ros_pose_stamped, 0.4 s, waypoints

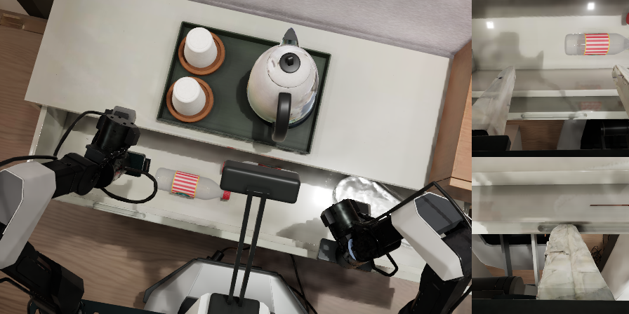R 146 -216 288, -14 2 -99, -8 -100 -1, 0. L 286 269 395, 33 -2 -94, -6 -100 0, 88. Camera 129 13 1596, 16 3 -99, 17 -99 0
right_pose: {position: {x: 0.1462, y: -0.2160, z: 0.2879}, orientation: {x: -0.997, y: 0.038, z: 0.073, w: 0.009}}
right_gripper: {position: 0.0000}
left_pose: {position: {x: 0.2860, y: 0.2690, z: 0.3950}, orientation: {x: 0.985, y: -0.031, z: 0.168, w: 0.005}}
left_gripper: {position: 0.0877}

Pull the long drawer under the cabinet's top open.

right_pose: {position: {x: 0.1077, y: -0.2142, z: 0.2848}, orientation: {x: -0.995, y: 0.032, z: 0.098, w: 0.006}}
left_pose: {position: {x: 0.2859, y: 0.2689, z: 0.3948}, orientation: {x: 0.985, y: -0.031, z: 0.168, w: 0.005}}
left_gripper: {position: 0.0885}
